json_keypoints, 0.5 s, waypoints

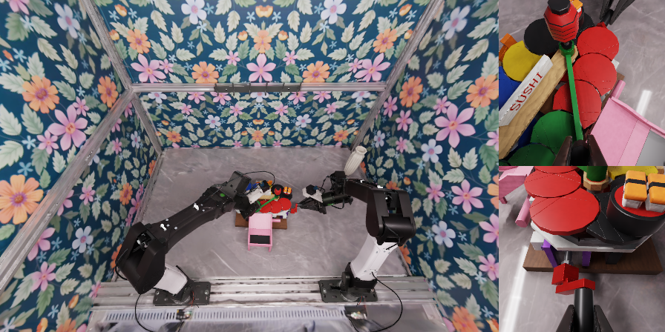R 322 -183 73, 5 83 -55, 100 -7 -2, 16. L 276 27 156, 29 -57 -77, -90 -44 0, 14. Camera -119 62 883, 64 -1 -77, -1 -100 0
{"right": {"points": [315.4, -282.9, 138.6, 304.0, -181.5, 72.8, 339.4, -184.2, 72.2]}, "left": {"points": [241.5, 95.3, 247.9, 260.7, 19.1, 155.7, 291.0, 34.2, 155.8]}}

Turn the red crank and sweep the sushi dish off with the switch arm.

{"right": {"points": [308.5, -279.0, 92.7, 301.6, -175.2, 31.1, 330.1, -177.3, 31.0]}, "left": {"points": [241.2, 95.5, 248.0, 263.6, 20.9, 155.7, 288.1, 33.0, 155.9]}}
